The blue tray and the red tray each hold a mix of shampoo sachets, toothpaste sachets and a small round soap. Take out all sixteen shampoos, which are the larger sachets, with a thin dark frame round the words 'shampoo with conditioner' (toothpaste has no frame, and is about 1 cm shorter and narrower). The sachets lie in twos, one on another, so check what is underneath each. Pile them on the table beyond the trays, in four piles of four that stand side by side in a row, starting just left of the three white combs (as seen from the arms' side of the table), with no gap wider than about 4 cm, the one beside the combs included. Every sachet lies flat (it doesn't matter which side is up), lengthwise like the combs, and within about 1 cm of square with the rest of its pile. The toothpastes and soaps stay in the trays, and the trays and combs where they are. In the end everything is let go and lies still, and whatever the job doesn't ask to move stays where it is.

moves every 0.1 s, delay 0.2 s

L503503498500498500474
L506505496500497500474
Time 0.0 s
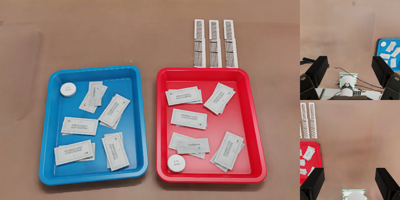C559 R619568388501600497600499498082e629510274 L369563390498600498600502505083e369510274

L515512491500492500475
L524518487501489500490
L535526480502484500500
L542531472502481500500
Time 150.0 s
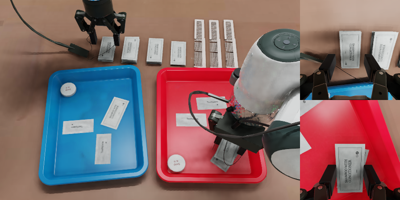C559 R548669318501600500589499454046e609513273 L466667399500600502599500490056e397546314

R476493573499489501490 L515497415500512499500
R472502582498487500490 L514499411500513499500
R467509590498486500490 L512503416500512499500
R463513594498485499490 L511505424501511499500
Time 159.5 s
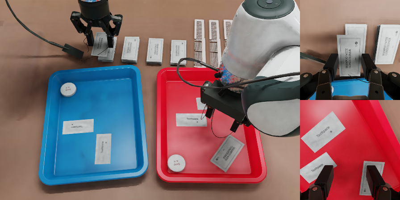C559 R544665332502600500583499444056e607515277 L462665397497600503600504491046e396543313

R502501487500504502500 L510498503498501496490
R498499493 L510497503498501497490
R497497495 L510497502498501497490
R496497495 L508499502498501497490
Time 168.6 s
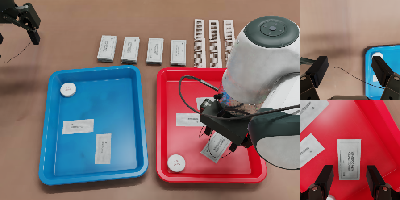C559 R542666320501600499579499439056e608513273 L413644380500600500600500498083e376514284

hold
hold
hold
hold
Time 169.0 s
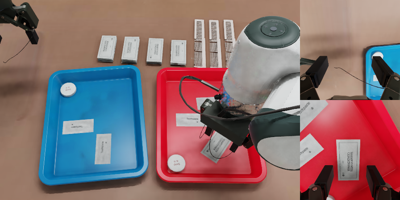C559 R543666320501600499579499439056e608513273 L412644380500600501600500498083e376514283

hold
hold
hold
hold
R499503500
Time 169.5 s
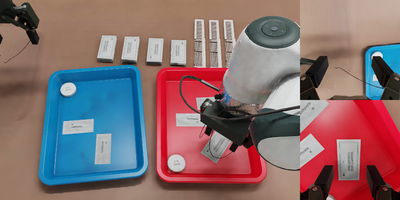C559 R543666320500600500579500439056e608513273 L413644379500600501600500497083e376514283

R500505500
R500509500
R500514500
R499517501
R499521502
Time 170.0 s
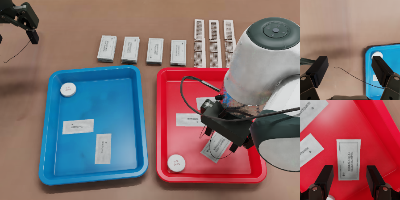C559 R543667319500600500579500439056e608513273 L413644379500600501600500497083e376514283

R498522502
R498522503
R498519504
R499517505
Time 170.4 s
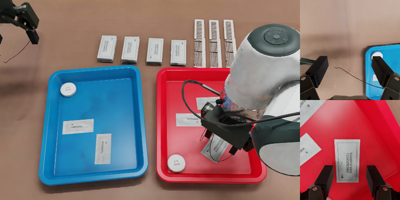C559 R543670319499600500579501439056e607514274 L413644379500600501600500497083e376514283

R499514506
R498512506
R498511506
R498511506
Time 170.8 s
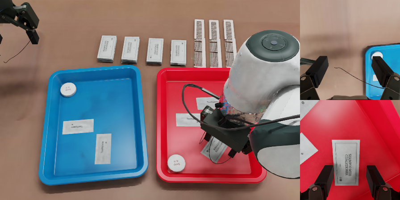C559 R543672318499600499579500439056e605515276 L413644379500600501600500497083e376514283

R498511507
R498511507
R498510507
R498510506
R498510507
R498509506
R497507505
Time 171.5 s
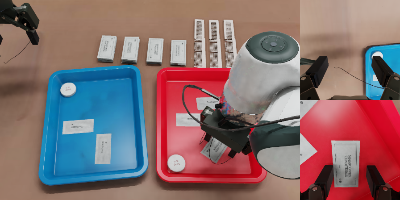C559 R543673318499600499579500439056e605515276 L413644379500600500600500497083e376514283

R496504502
R496501500
R498498499
R500498498
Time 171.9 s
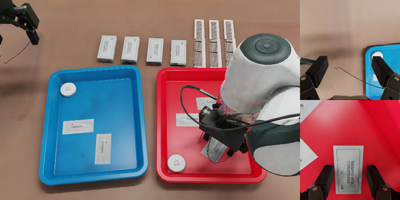C559 R543676320500600500579500439056e603517279 L413644379500600500600500497083e376514283

R501498497
R502498498
R502498499
R502498499
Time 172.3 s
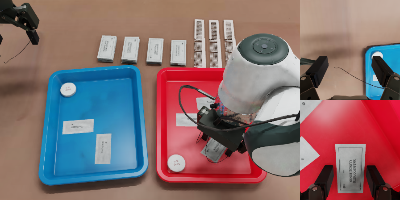C559 R542676320500600500579500439056e602517279 L413644379500600501600500497083e376514283

R502498499
R502498499
R502498499
R502498499500500500480
R502498499500500500480
R502498499500500500481
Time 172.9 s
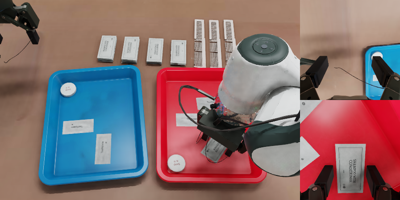C559 R542676320500600500579500439056e602517279 L413644380501600501600499497083e376514283

R504500497499500500490
R503500498499500500490
R503499498500500500491
R503499498
R503499498
R502499499
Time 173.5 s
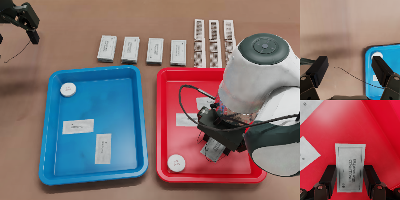C559 R542675320500600500579500439046e603517279 L413644380501600501600499497083e376514283

hold
R499495501
R498490501
R498480503
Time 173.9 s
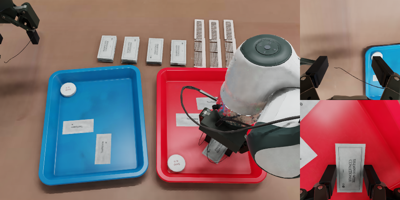C559 R543675319500600500579500439046e603517278 L413644380501600501600499497083e376514283

R498472503
R494467513499497501490
R490466523499495501490
R485474540499490501490
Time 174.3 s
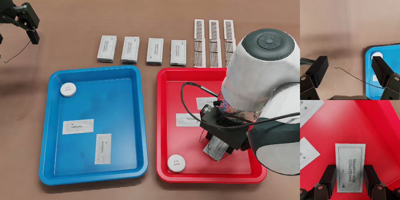C559 R543671320501600500579500439046e605515276 L413644380501600501600499497083e376514283

R479483555499488501490
R474493570499485501490
R470502580498483501490
R466510590498481500490
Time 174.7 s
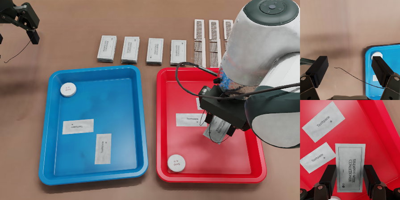C559 R542661330500600501584501446046e608514275 L413644380501600501600499497083e376514283

R464516596498480500490
R462519599498480499490
R463519601498479499490
R464518597498480499490
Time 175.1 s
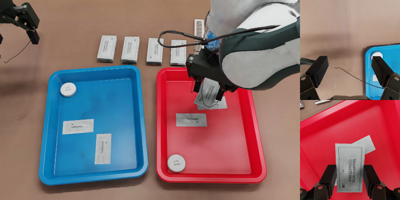C559 R535659353499600501592501461046e604520285 L413644380501600501600499497083e376514283

R465516594499481499490
R468517584499483500490
R471518575499485500490
R476520559499488500490
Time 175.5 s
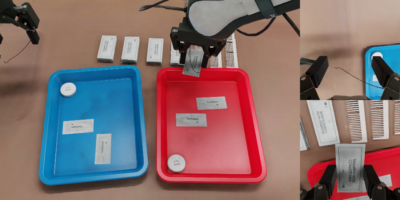C559 R528660378500600500598500479046e597532300 L413644380501600501600499498083e376514283

R481521546500490500490
R486519531500493500490
R490516520500496500490
R493512513499497500490
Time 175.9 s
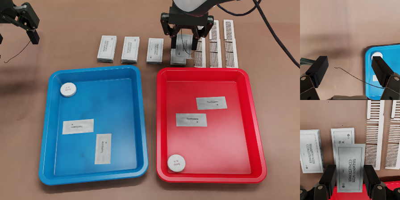C559 R523662393500600500599500489046e593543308 L413644380501600501600499498083e376514283

R495509510
R495508509
R495509508
R495509508
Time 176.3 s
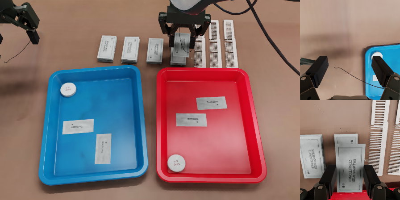C559 R522663395501600500600499491046e592547310 L413644380501600501600499498083e376514283

R496507508
R497503506
R498499504
R499497501
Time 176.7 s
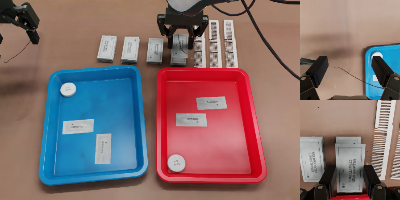C559 R521666396501600499600499493046e591550312 L413644380501600501600499498083e376514283

R500496499
R500497497
R501498497
R502499497
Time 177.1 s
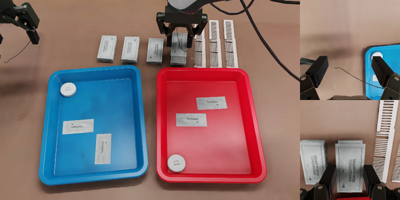C559 R521666397500600499600500493046e591551313 L413644380501600501600499498083e376514283

R503499498
R503499498
R503499498
R502499498
R502501498
R502503498
R502506497
R502509498
R502511499
R500513500
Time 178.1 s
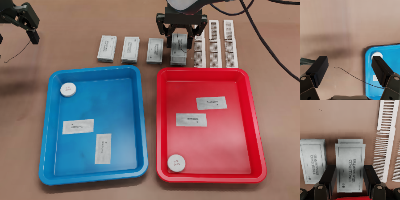C559 R521666397500600499600500493046e591551313 L413644380501600501600499498083e376514283

R499513502
R498513504
R497512505
R497512506
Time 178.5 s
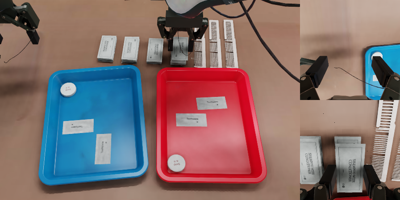C559 R522668395501600497600499493046e591551313 L413644380501600501600499498083e376514283

R496511506502501502490
R496510507503501502490
R497509507503501502490
R497508507
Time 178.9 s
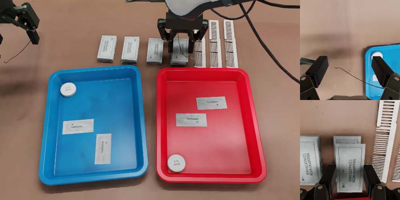C559 R522669395501600497600498493046e591551313 L413644380501600501600499498083e376514283

R498507506
R498506506
R498506505
R499505504
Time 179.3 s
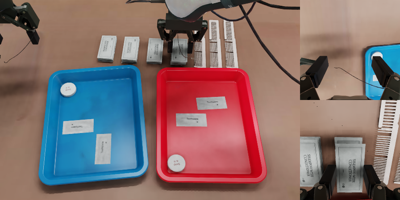C559 R521670395500600498600499493046e591552313 L413644380501600500600499498083e376514283

R499503502
R499501501
hold
R498499500
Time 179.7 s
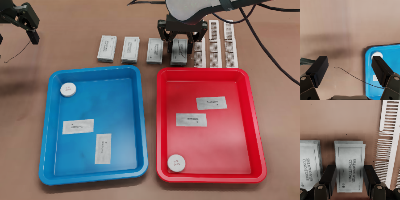C559 R521672397500600500600500493046e591552313 L413644380501600500600499498083e376514283

R499499500
R499499500
R499499500
hold
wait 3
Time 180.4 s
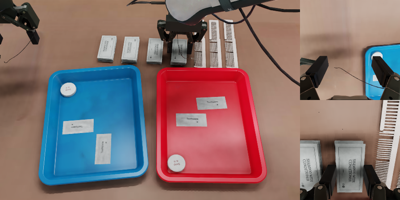C559 R521672396500600500600500492046e591552313 L413644380501600500600499498083e376514283

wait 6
R500500500499500500514
R500500500499500500509
R500500500499500500509
hold
hold
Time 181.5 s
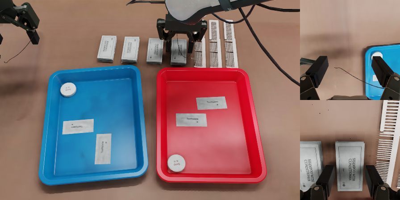C559 R521671397500600500600501492054e591552313 L413644380501600500600499498083e376514283

R501501498
hold
hold
hold
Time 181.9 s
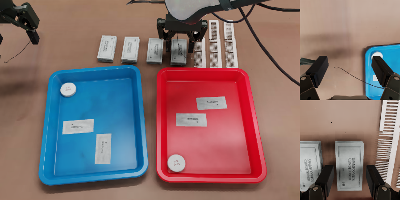C559 R521671397500600500600500492055e591552313 L413644380501600500600499498083e376514283

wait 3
R499495500
R499489500
R506477498500499500527
R513466495500499500527
R532453488500498500527
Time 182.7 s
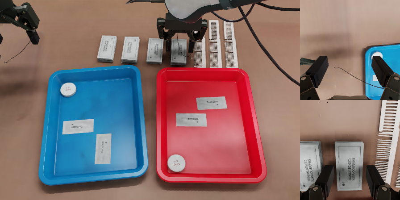C559 R521670397500600500600500492055e591552313 L413644380501600501600499498083e376514283

R550444481499498500516
R571442471499497500500
R586443462498496500500
R596453454498496501500
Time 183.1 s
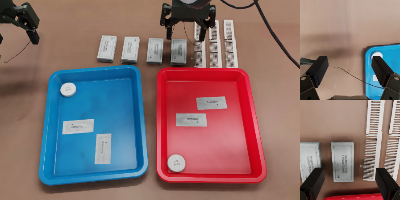C559 R527660399501600501600500492082e595545310 L413644380501600501600499498083e376514283

R599463450499496501500
R597478449500496502500
R593489451501496502500
R583497455501496502500
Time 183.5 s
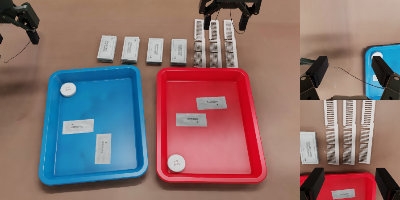C559 R553646392502600498600498494082e608528300 L413644380501600501600499498083e376514283

R574499459501496502500
R555499467502496502500
R540498473502497502500
R522498480503498502500
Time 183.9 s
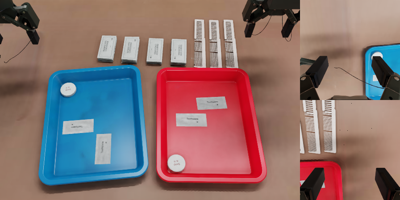C559 R578644383502600497600498497082e618518290 L413644380500600501600500498083e376514283

R510498484502498502500
R504499488502498502500
R502499490502498502500
R502499490502498503500
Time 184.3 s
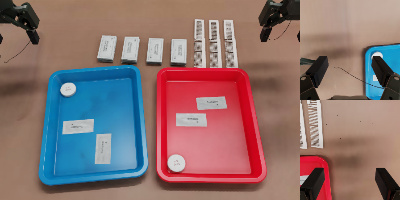C559 R585644380502600497600498498082e621515285 L413644380500600501600500498083e376514283

R502499490502498503500
R503499490
R505499491
R504499493
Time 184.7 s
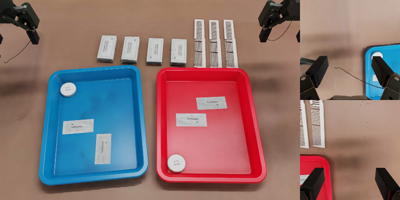C559 R585644380500600499600500499082e621515285 L413644380500600501600500498083e376514283

R502500497
hold
R499502502
R499502503
